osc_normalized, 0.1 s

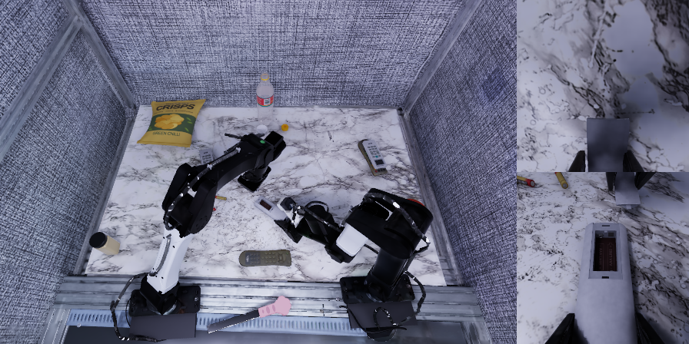R 238 -55 14, 56 65 -51, 76 -65 0, 44. L 353 42 43, 12 16 -98, 79 -61 0, 26. Camera -100 20 882, 51 0 -86, -5 -100 -3

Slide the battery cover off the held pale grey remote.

[0.014, 0.012, 0.019, 0.012, -0.020, 0.000, 0.56, -0.004, -0.077, -0.020, -0.048, 0.037, -0.017, 0.53]
